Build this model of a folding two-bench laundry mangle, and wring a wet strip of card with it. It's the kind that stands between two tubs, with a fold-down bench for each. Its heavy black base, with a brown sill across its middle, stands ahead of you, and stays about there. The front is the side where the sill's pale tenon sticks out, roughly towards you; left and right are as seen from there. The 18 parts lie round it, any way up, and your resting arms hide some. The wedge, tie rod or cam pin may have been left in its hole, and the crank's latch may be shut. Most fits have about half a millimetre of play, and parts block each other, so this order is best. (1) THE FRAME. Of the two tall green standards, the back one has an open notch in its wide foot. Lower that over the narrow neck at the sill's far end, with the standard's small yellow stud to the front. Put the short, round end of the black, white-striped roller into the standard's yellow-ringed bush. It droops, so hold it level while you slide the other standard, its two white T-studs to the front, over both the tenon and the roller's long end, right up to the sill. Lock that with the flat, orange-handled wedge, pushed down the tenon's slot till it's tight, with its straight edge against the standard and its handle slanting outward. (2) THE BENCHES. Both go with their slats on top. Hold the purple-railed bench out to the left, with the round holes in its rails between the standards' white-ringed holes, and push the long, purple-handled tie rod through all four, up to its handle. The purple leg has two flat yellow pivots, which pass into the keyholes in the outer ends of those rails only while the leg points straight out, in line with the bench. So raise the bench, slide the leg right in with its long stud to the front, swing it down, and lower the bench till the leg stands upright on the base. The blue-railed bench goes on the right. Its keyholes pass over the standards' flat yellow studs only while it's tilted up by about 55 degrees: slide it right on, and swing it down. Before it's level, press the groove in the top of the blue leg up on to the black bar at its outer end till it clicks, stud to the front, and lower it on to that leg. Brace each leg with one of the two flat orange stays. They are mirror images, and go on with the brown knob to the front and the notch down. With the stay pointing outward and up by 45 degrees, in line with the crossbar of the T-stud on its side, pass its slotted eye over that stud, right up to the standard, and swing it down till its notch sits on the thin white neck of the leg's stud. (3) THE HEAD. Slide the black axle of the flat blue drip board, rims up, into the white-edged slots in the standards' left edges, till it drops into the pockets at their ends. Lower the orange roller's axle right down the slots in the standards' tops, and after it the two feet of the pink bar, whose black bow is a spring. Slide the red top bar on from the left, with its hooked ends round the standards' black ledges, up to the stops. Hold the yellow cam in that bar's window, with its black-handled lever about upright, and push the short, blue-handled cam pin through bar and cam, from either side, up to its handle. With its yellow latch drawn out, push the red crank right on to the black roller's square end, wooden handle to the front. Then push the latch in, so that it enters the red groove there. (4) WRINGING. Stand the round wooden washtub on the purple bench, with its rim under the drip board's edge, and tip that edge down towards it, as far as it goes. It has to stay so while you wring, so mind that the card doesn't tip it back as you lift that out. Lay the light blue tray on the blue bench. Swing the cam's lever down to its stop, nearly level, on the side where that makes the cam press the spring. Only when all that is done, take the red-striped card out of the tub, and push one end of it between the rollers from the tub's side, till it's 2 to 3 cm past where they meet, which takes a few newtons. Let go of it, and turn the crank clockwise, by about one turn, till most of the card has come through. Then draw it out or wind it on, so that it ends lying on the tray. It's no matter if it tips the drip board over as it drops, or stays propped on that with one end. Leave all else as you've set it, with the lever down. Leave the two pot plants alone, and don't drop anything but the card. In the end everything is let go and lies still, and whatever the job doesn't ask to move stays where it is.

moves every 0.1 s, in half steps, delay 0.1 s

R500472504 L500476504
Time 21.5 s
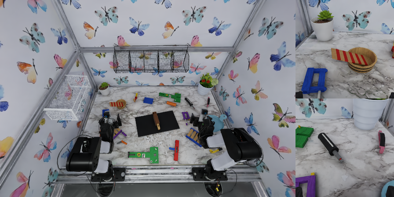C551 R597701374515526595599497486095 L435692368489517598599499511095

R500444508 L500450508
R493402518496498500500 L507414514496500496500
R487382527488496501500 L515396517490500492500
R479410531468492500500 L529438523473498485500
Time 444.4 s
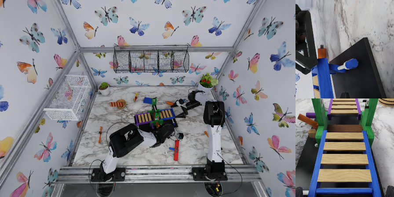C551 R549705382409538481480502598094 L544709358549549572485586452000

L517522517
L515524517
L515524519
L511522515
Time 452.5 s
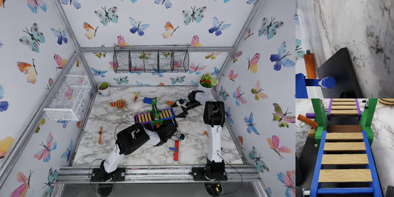C551 R548705383409538481480502598094 L547717360545554571478584450000

L504476508506500492500
L506478504506500494500
L506482502504500494500
L504484502
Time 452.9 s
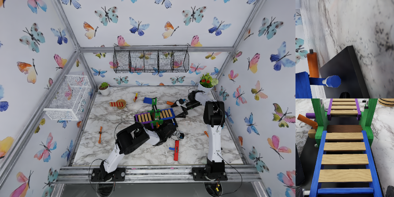C551 R548705383409538481480502598094 L547716361546552572479585452000

L502488500
L502490500
L500492500
L502492500
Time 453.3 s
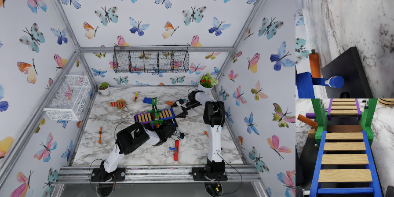C551 R548705383409538481480502598094 L547716361547551572480586452000

L502492500
L502492500
L502492500
L502492500
L502494500
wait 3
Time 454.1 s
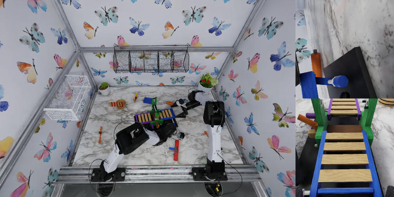C551 R548705383409538481480502598094 L547715361547550572481586453000

hold
L506500498
L512500499
L516500499
L518500503
L518502503
L518506503
L516512501
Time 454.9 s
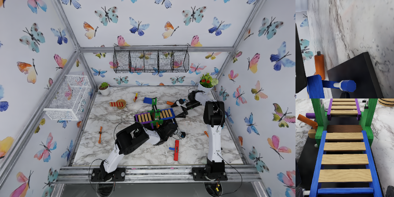C551 R548705383409538481480502598094 L549713362548549573482587453000

L516516501
L512520501
L506526500498498506500
L502530500498498506500
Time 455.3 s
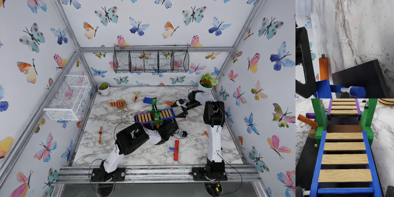C551 R548705383409538481480502598094 L551711362549548573483587454000

L500532500498498508500
L500532500498498506500
L500532500498498506500
L500528498498498506500
L500516500
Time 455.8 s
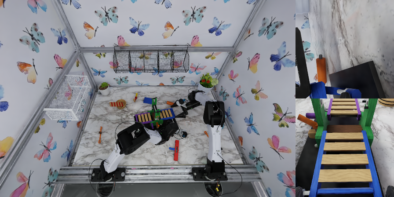C551 R548705383409538481480502598094 L551712362548549572482587453000

L498514498
L496516496
L496516496
L496516496
R498494496494502494500 L489496485498498502500
R496488494489504485500 L481478475500496500500
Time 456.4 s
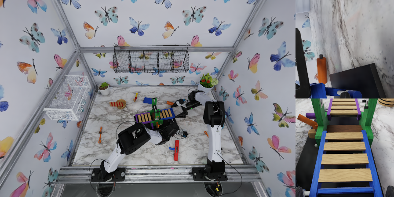C551 R548705383409538481480502598094 L552712363547548574483587454000

R496484490485506481500 L464464456500498502500
R498480490487504477500 L451448442
R496474490493502478500 L451438446
R495456488495504474500 L452418458504498494500
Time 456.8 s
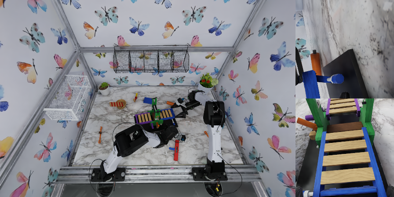C551 R548705382411541480484514598094 L547713355545553572478585452000

R493442484498508468500 L448408463506496490500
R493430478496510464500 L438410461506496490500
R495442484499508472500 L453426472506496490500
R499450486499512472500 L451434472506496490500
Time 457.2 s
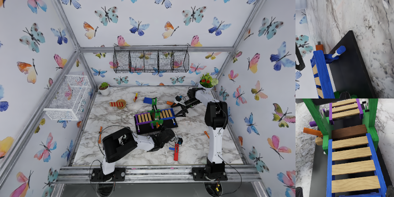C551 R547697379416550480488520597094 L539705348546553572478585451000

R501458484495516470500 L443442467506498490500
R499450480496518466500 L426442458506498492500
R499454488503514472500 L449442472506498490500
R501442484503520470460 L451444476507496488500
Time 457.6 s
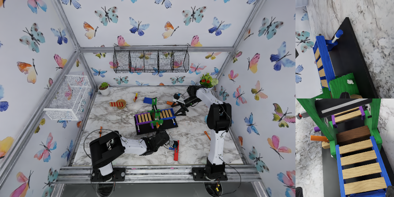C551 R546691376421559482497526597094 L530701341546553571478585452000

R505436480502528466460 L443454471506496490500
R505448484503524472460 L447466475506496492500
R505438482507530472470 L469464489506496490500
R507438480505538470480 L490468502506496490500
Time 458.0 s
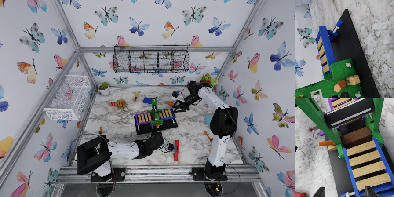C551 R545681372427568488510527596038 L523698337546552572478585452000

R509446478504544468495 L492474504506496492500
R509448484505546470500 L492474502506498492500
R512478493501548470500 L494472502506498492500
R514508503495550470500 L496474502504498492500
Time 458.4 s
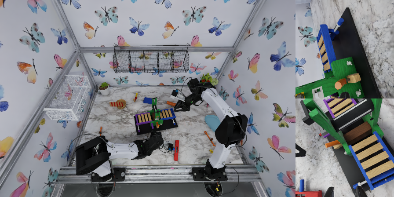C551 R545673366436577498530527592026 L522697337546552572479585452000

R516534509492550468500 L500476504504498492500
R515544515492550468500 L500488502
R515544517496550468500 L502494502
R515540519500550468500
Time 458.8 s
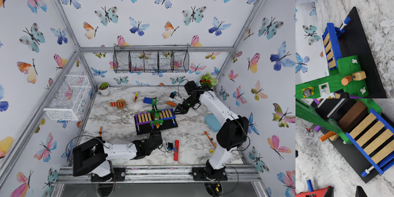C551 R546679363449586500552532579026 L521694337547549574482587454000

R517538519503550470500
R519536521505552470500
R521532521509552470500
R521528523511554471500
